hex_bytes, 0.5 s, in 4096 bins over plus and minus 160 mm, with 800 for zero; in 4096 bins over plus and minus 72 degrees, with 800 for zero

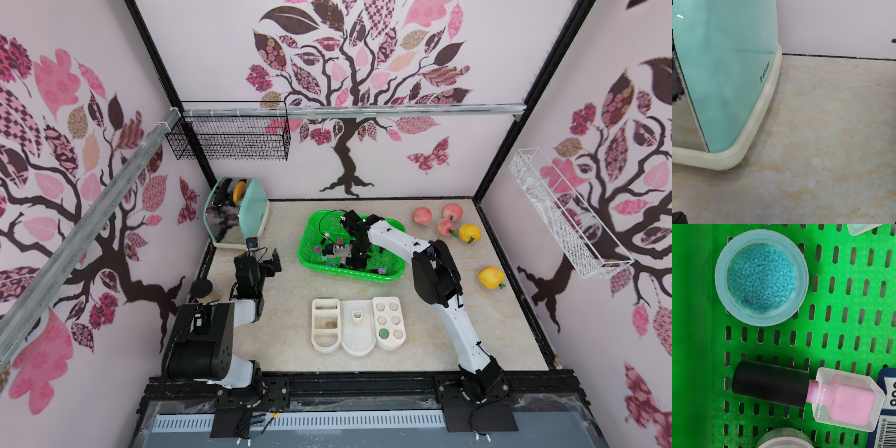R 49 865 529, -21 98 2, 9 0 100, 27. L -264 769 520, -10 32 94, 99 0 11, 94. Camera 887, -1 76 64, 100 1 0

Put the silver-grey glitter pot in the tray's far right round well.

85B7B63BB7D3814866C8B800800800800800800000
